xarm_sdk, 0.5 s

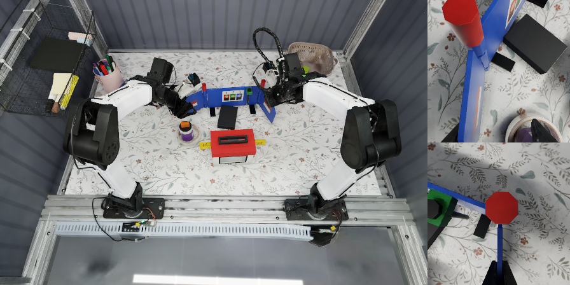R 389 -167 108, 48 23 -85, 43 -90 0, 4. L 358 130 96, 29 -51 -81, -84 -54 4, 60. Camera -196 23 840, 47 2 -88, 1 -100 -1
right.set_servo_cartesian([388.7, -167.2, 107.7, 180.0, -31.9, 25.4])
right.set_gripper_position(34)
left.set_servo_cartesian([358.1, 129.7, 95.8, 177.2, -36.0, -55.8])
left.set_gripper_position(561)

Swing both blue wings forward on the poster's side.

right.set_gripper_position(0)
left.set_servo_cartesian([364.1, 130.9, 108.0, 180.1, -38.1, -45.0])
left.set_gripper_position(565)
